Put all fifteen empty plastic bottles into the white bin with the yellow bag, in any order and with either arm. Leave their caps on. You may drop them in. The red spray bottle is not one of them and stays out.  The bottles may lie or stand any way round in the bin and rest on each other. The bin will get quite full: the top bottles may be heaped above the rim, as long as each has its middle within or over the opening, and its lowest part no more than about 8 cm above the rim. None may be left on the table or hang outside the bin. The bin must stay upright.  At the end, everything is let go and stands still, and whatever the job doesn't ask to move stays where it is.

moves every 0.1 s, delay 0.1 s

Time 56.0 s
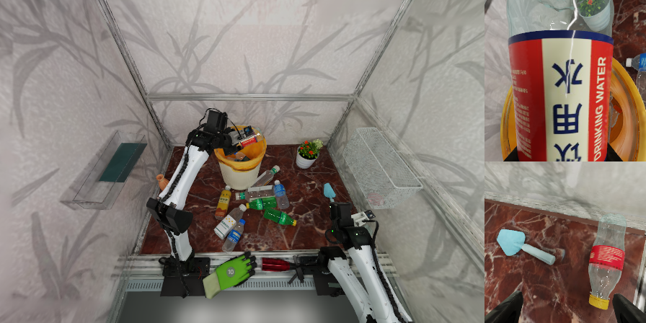C550 R620690320563566540535522409081 L497630395552561560535549420050

R512517484491513500500 L499482526510502494500
R509515485491511500500 L499480523510502494500
R508517485490510501500 L498479524511502494500
R508515486490509500500 L498480521510502495500
R507516486490508500500 L499481518509502495500
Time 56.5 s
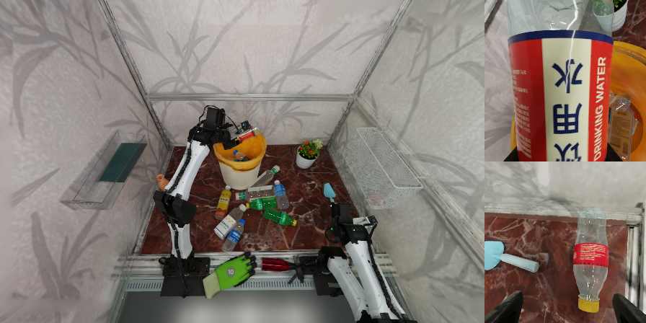C550 R623693318566568532524522405081 L495631402553558562537550421050

R505516486489507501500 L499479515509502495500
R505517486488506501500 L499479513509502495500
R504514487489505501500 L499479510509503496500
R502513488489503501500 L500480510509503496500
R501512489489502501500 L500480511508502496500
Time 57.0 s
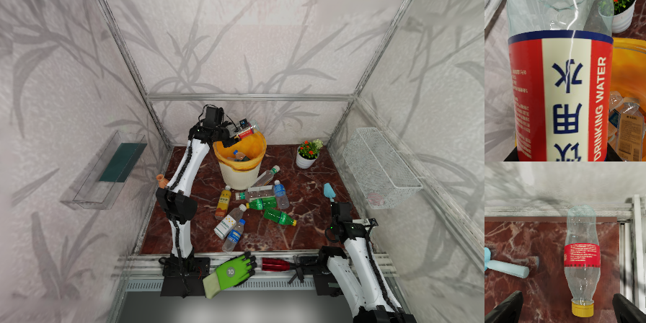C550 R624696317567569527518521404081 L495631406554556562538550422050

R501513488488502501500 L499481512508502496500
R501514488487503501500 L499482513508502496500
R501513488488502501500 L498482509508502497500
R501511488489502501500 L499481506508502497500
R501509489490501501500 L500479504508502497500
